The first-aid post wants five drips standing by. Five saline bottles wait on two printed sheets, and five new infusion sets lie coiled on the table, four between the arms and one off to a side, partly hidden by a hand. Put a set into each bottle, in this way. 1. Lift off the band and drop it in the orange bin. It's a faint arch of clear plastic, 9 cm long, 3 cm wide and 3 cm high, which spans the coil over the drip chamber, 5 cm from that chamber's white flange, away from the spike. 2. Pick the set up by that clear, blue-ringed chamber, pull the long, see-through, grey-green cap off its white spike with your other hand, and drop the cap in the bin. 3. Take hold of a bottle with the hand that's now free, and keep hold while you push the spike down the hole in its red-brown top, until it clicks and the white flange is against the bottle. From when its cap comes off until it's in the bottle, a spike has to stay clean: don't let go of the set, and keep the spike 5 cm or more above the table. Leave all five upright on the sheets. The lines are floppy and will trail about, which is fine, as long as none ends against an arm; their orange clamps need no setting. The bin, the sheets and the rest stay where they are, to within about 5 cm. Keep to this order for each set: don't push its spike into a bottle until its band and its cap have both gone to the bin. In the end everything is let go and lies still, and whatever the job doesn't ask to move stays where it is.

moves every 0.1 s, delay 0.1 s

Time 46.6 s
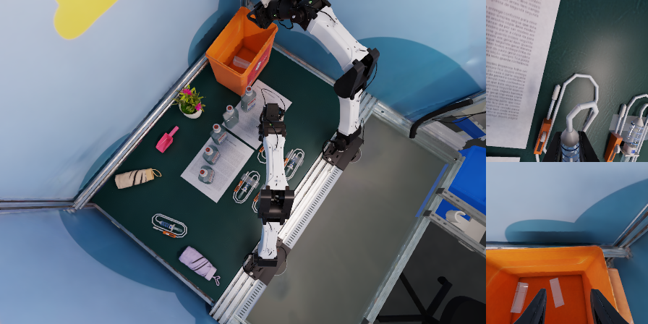C579 R507664423433556550560500580040 L534722318525596516594481471017

R505501491501499501500 L500447513509476482490
R510503481501498503500 L500446514509476482490
R517502469503496505500 L500447513509478484490
R518489465506495510500 L500448513509481485490
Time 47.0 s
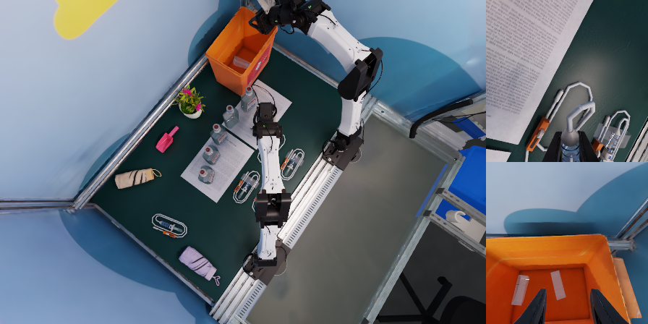C579 R510670419435559547560501580040 L533717322532591525595468493017

R515479463509494513500 L500450511509483486490
R513478464510494514500 L500451510509484487490
R511483464510493514500 L499450510509484487490
R510489463508493513500 L499449510510484488490
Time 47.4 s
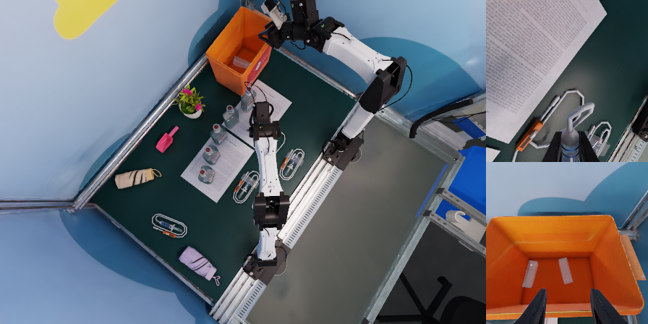C579 R519670406430553547557502582040 L532713325536587532590458510017

R510491461507492513500 L498448511510484488490
R510490460507492513500 L498448511510484488490
R511490460507492513500 L498448511510484488490
R512490459507493512500 L497448510510484488490
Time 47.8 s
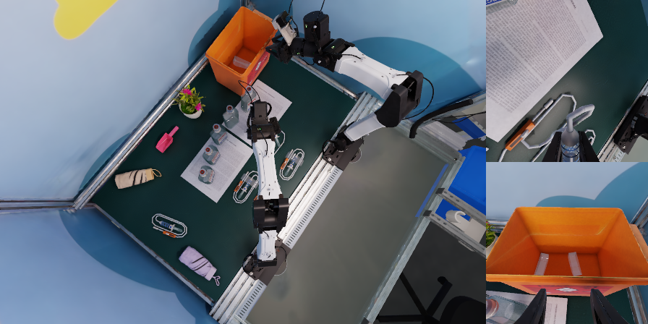C579 R525672394423545546552503585040 L531709327538584540583450524017

R512491460506493512500 L497448510510484488490
R513493459505493512500 L497447511511484489490
R513495459505493511500 L497446511511484489490
R514497459505493511500 L497446510511485489490
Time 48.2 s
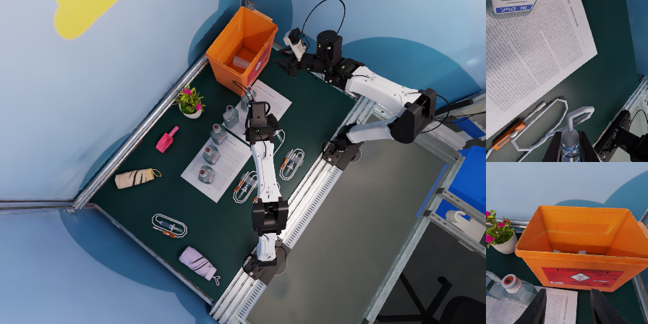C579 R532672381417536544548502588040 L529705330538580547573443537017

R514497459505492511500 L496446510511485489490
R515498459504493511500 L495446510511484489490
R514499458504493510500 L495446509511484489490
R514500458503493510500 L495446509511484489490
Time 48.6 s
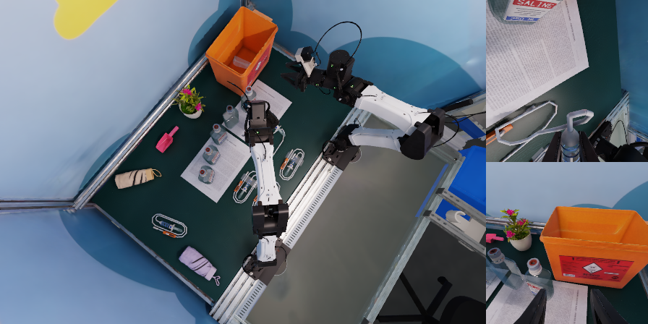C579 R539673366412525540542502591040 L528701333537575554559436548017

R515501459503493509500 L494445509511484490490
R517503459502493509500 L493445510511483490490
R517504459502493508500 L492445510511483491490
R517506459502493508500 L491445509511482491490
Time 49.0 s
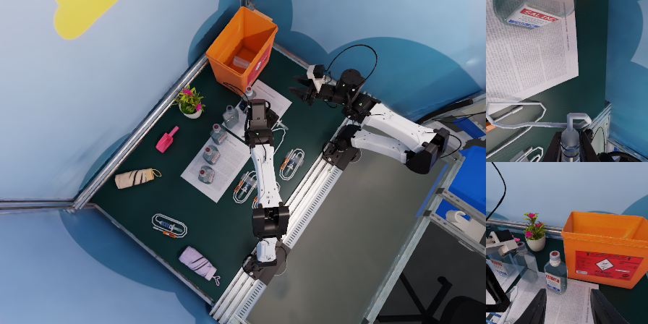C579 R544674355408516537537500593040 L528697335536571560547430555017

R517509459501493507500 L491445508511482492490
R518515460499494505500 L491445508511482492490
R512517460499494504500 L492442509512481490490
R506521461498495503500 L491441510512480489490
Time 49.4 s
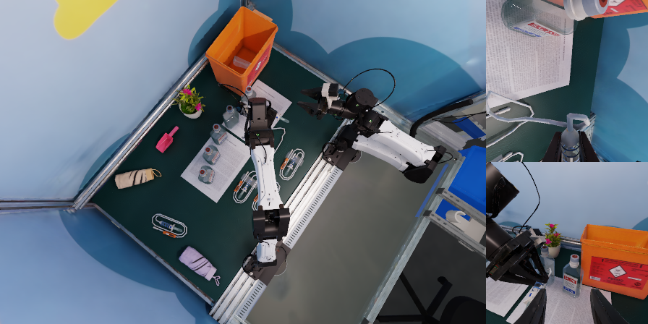C579 R551672340404501528528497596040 L526694338531568566531427561017

R502522474497498500500 L493443507512483492490
R491518495497503498500 L494448504511488495490
R483513513497507497500 L497450501511493498490
R478510516497506498500 L499451500512497500490
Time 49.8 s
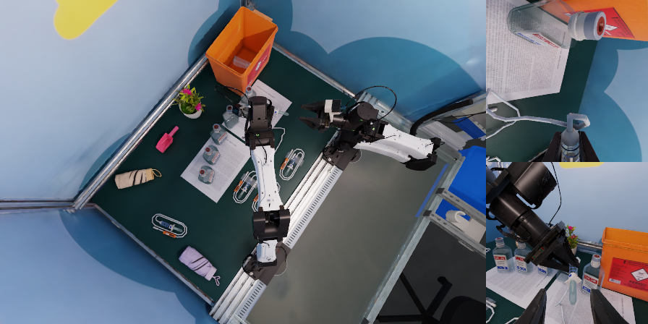C579 R550675330402499521521498598040 L523691340526566571515425565017

R480503511498503501500 L500451500512498501490
R488493506500502505500 L501451500512499501490
R490488503501501506500 L501455499511499501490
R491490502500501505500 L502465500509500501490
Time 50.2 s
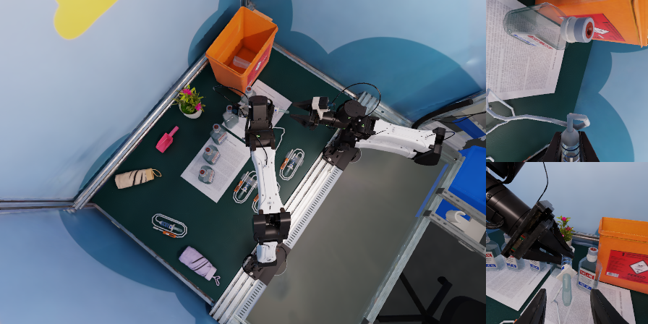C579 R545679333403504525525499597040 L523686340524563574513423562017

R490494503500501503500 L502480500505500501490
R490495503 L501495501
R490493503500500504500 L500504501
R490491502500500504500 L500504501
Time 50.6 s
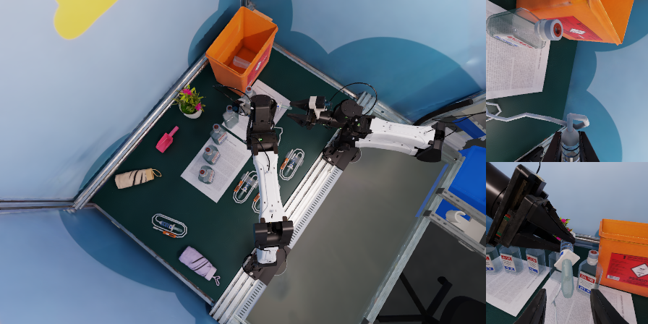C579 R542680334403504525525499597040 L523678340524558578514418556017

R491490502500500504500 L500504501
R494490501500500504500 L500505501
R497488500500500504500 L500506500
R498488500500500504500 L500508500
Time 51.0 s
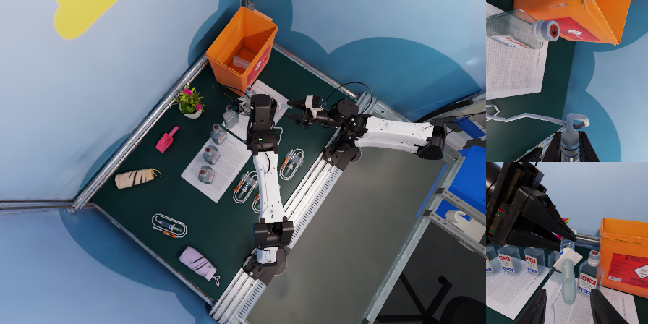C579 R540680335403504525525499597040 L523677340524557579514418555017

R499489500500500504500 L500508500
R499489500500500504500 L500508500
R499490500500500503500 L500507500
R499493500 L500506500
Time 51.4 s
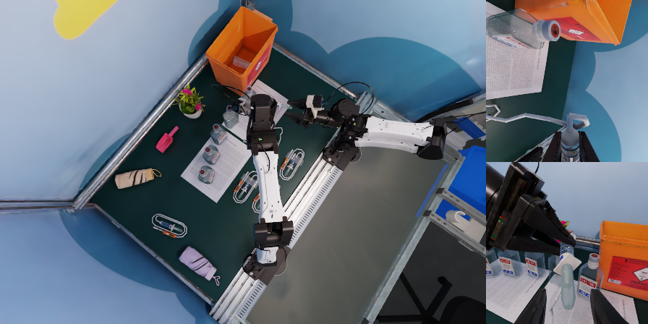C579 R539679335403502525525499597040 L523677340524558578514418556017

R499497500 L500504500
hold
R500503500
R500502500
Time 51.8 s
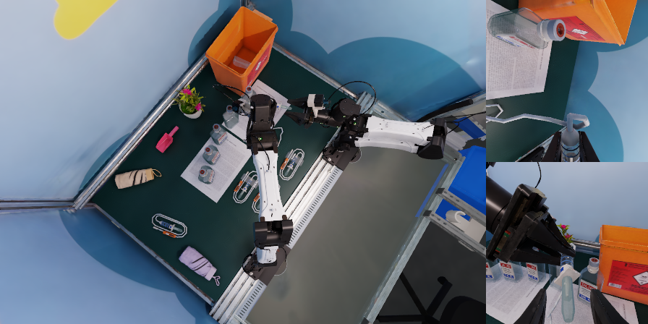C579 R539677335403500525525500597040 L523679340524559577513419557017

hold
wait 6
R499502500500499500485
R498503500500498500485
R498503500500498500474
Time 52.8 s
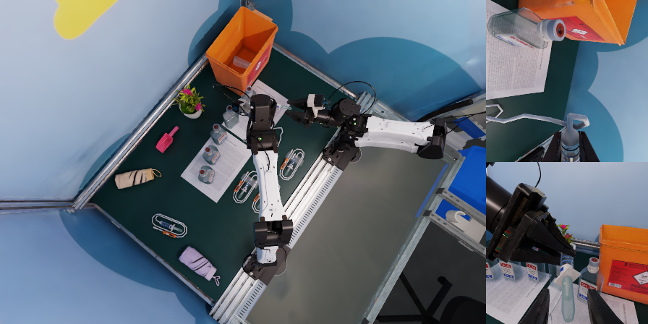C579 R539677335403500525525500597031 L523679340524559577513419557017

R499501499500498501482
R500499500501499501491
hold
hold
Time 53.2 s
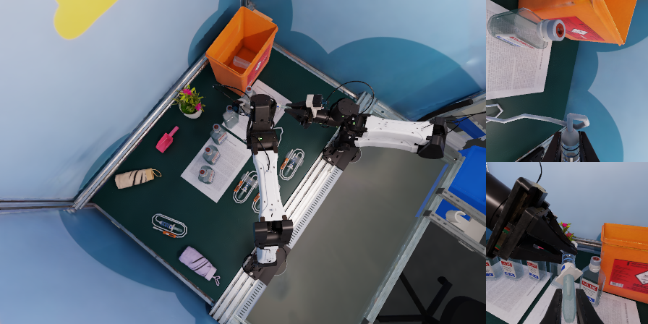C579 R539678334403501524524500597011 L523679340524559577514419557017

hold
R501500499 L487500503501496503490
R502500499 L475499506502491506490
R503500499 L463498508503487509490
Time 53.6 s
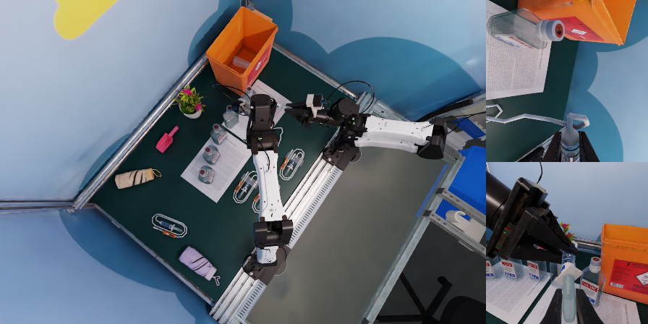C579 R539678335403501524524500597011 L523679340523559578514419557017

R504501498 L452497510504483512490
R506502498 L448496510504482511490
R508502497 L444497511504482511490
R512503495 L443498511504483510490
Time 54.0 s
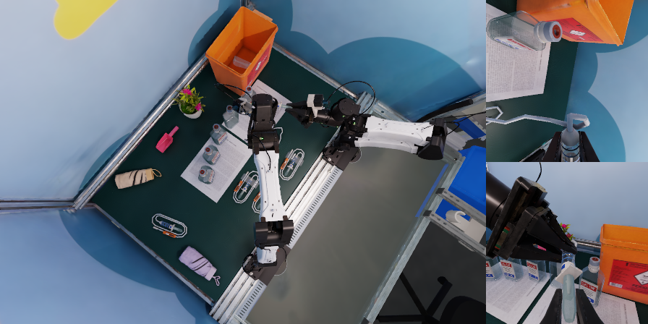C579 R540677335403500525525500597011 L522678341519558579515419556017

R513504494 L455502508502489506490
R519511494498499496500 L478503506501497501490
R524517494498500494500 L491501505501503499490
R510520504497500491500 L495497505502504502490
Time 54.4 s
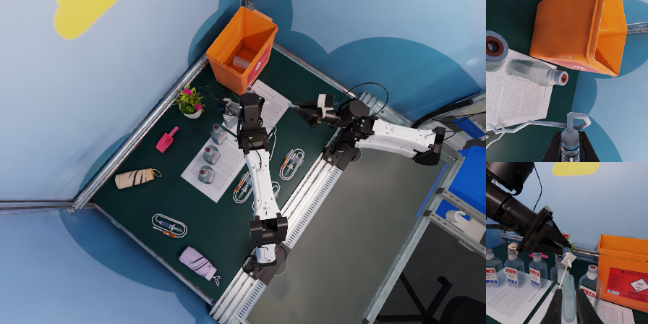C579 R545672333403491524524498597011 L508678343506558581514419557017

R494521514496499490500 L497495505503505506490
R478521527495499488500 L496494505504504511490
R473507529497497493500 L496493506505504515490
R473486526501495500500 L496491508506504516490
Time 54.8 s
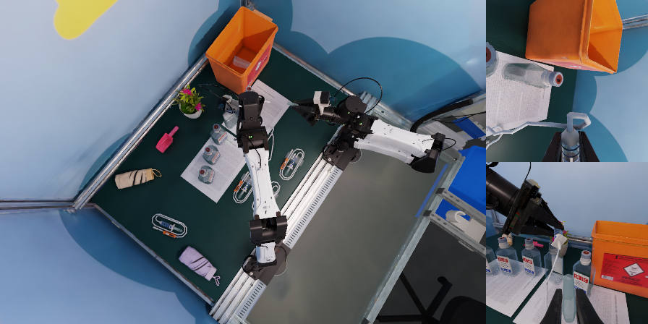C579 R544680339404504526526501597011 L508677344507557582521419554017

R473472525504495505500 L495489509507504518490
R473469526505495507500 L497488510508504519490
R473473527505496506500 L497487510508504519490
R473475528505496505500 L497487510508503519490
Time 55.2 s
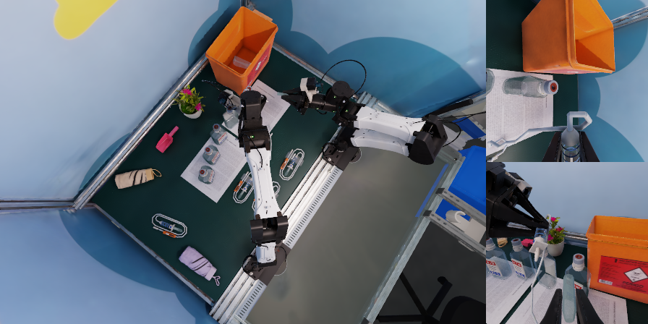C579 R535680350403507524524503597011 L507675346502553585536421549017

R473477529504497504500 L496489510508503520490
R473479529504497503500 L496490510508503519490
R473482531503497502500 L495493510508503519490
R473485532503498501500 L495496510507503520490
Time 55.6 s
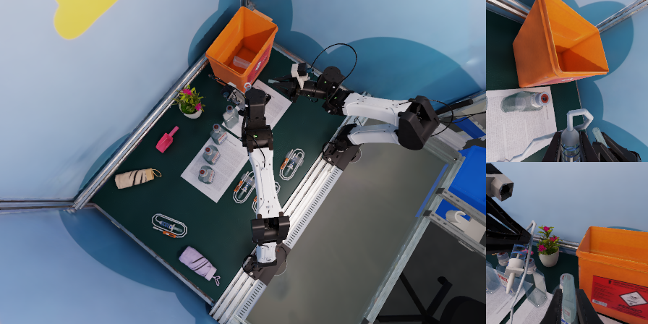C579 R527675360402504521522503598011 L507671349497547588552426542017

R474487532 L496499509506503519490
R473489532502498499500 L497500510506503519490
R473490533 L497502511507503519490
R473492533 L496504511506503519490
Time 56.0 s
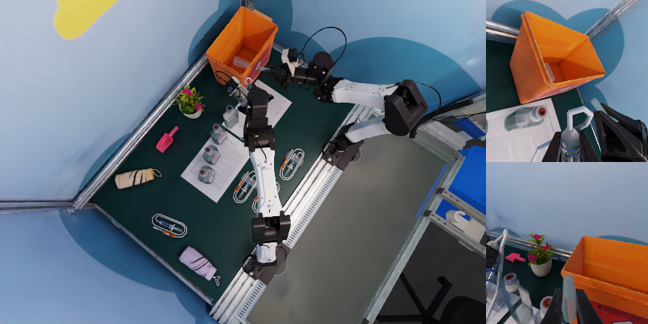C579 R518671371402503520520501598011 L507668351493540591566434535017

R473496532499498497500 L496506512506503519490
R473499533498498496500 L496505512507503520490
R474501533498499496500 L497505512507503519490
R473503534497499495500 L497505512507503519490
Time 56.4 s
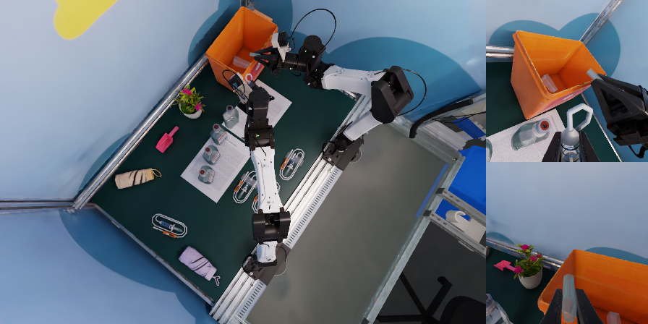C579 R509667382402501518518499598011 L506668354490534594578445529017

R473505533497499495500 L498504513507503519490
R473505533497499495500 L498505512507503519490
R475507532497499495500 L498505512507503518490
R478508529496499494500 L498505510506503517490
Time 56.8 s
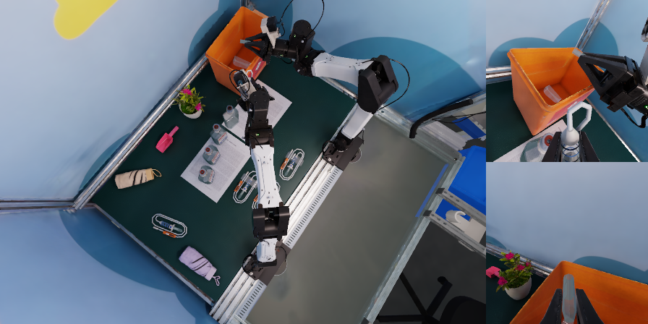C579 R500664393401500517517498599011 L506669358488526596588458522017

R481509526496499494500 L498505509506503515490
R484510521496500494500 L498505507505502513490
R486512517496500494500 L498505506505502510490
R491514511496500495500 L498505504503501507490
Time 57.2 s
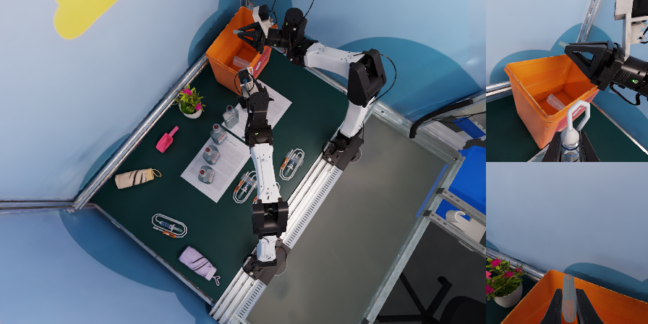C579 R495662400401501516516498599011 L505669360488520597594470518017

R494514507496500495500 L498507506504502510490
R497514504496500495500 L498508508505503513490
R498511504497501496500 L498509510506503515490
R498511504497501496500 L497510510506503516490
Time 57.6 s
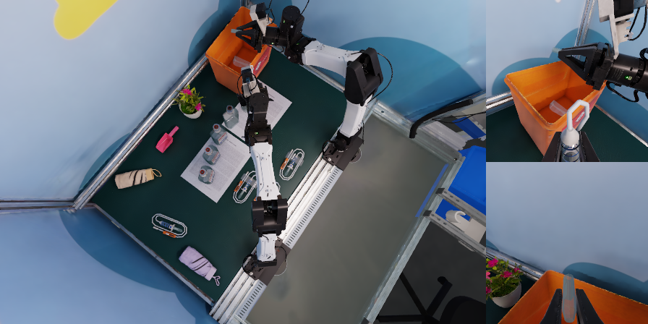C579 R493663402401503515515499599011 L505669362488515598597479515017

R498511504497501496500 L497508510506503516490
R498510504498501497500 L498505509506504516490
R499507503498501497500 L499502507506504514490
R500504502 L500499505505504509490
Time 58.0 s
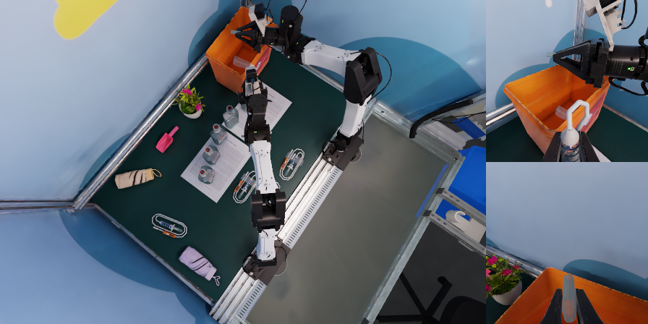C579 R493665402401505515515501599011 L505672365488510599599494512017

L500496502505503505490
L499494501504502503490
L498496500504501501490
R500498501 L498497500503501500490
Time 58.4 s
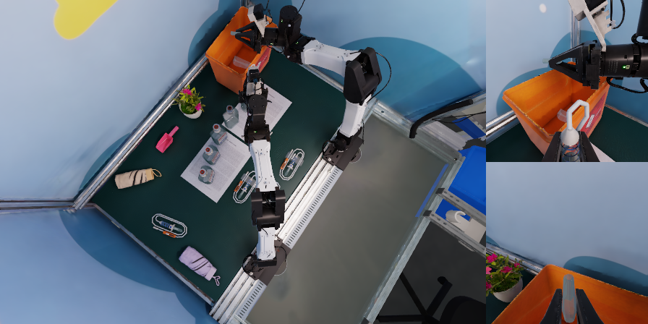C579 R493666402401507515515501599011 L506671366490508599599499510017

R500498501 L498499500
L497503500
L498505500
L499507500
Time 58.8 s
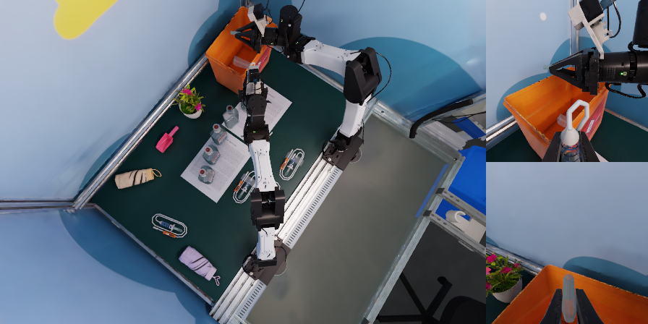C579 R493666402401507515515501599011 L505669366491504599600500509017

L500508500
L500507500
L500504500
hold
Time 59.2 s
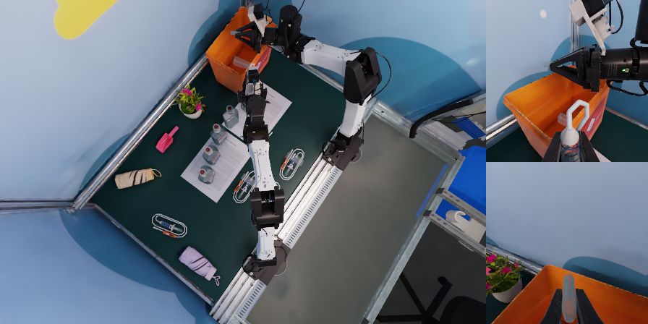C579 R493666402401507515516501599011 L505671366491505599600500509017

hold
hold
hold
hold
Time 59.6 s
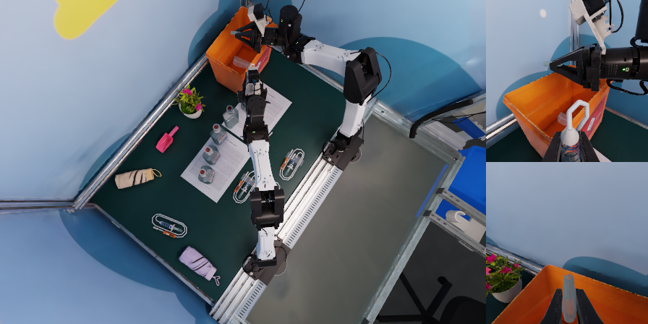C579 R493666402401507515516501599011 L505671366491505599600500509017

hold
hold
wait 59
R500500500500500500534
R500500500500500500534
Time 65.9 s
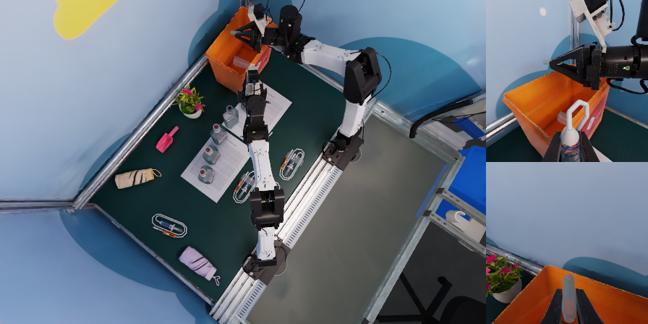C579 R493666402401507515516501599017 L505671366491506599600499509017

R500500500500500500520
hold
hold
hold
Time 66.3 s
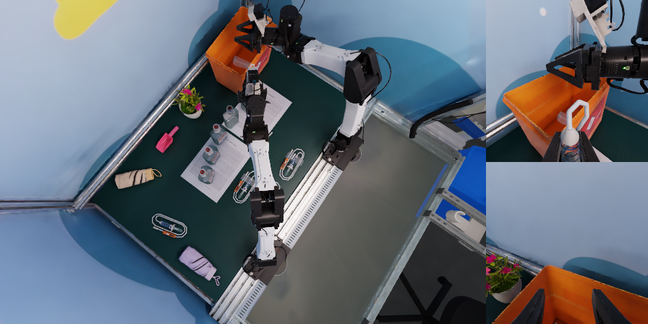C579 R493666402401507515516501599044 L505671366491506599600499509017

R509499495500499501500
R518499491500497501500
R531499484500495500500
R540492476501494501500
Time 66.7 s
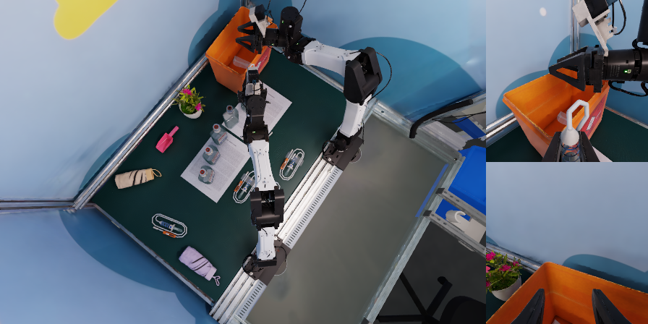C579 R495669403402508515516502599044 L505671366491506599600499509017

R540480472503493503500
R537481466504491504500
R534490463504490504500
R531502463503490502500
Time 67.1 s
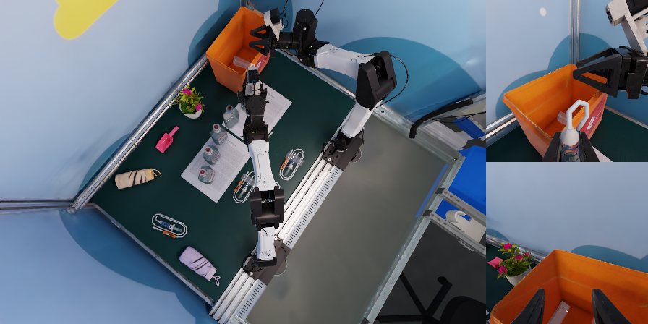C579 R507668397401507512512503599044 L505671366491506599600499509017

R526511462502490502500
R523513461503490502500
R519514462503490503500
R516515463504490503500
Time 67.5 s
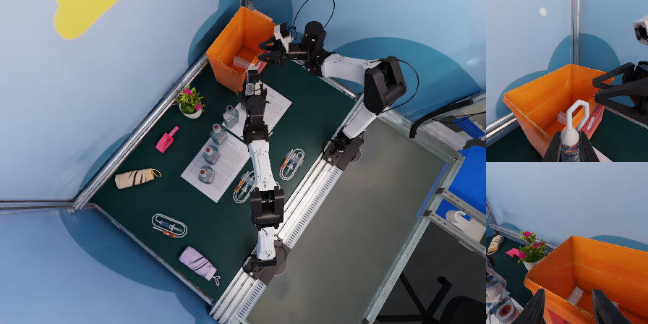C579 R515675388400508504504505600044 L505671366491506599600499509017

R514517463505491503500
R513516465505492503500
R512518464505492503500
R510516464505491504500
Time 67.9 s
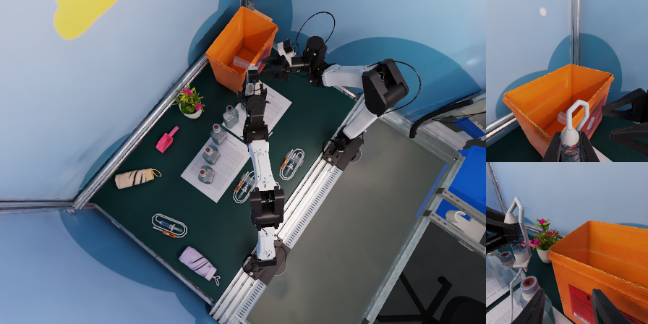C579 R519684379400508497498506600044 L505671366491506599600499509017

R508515466505492504500
R505510473504493503500
R498510477503493503500
R493512481502494502500
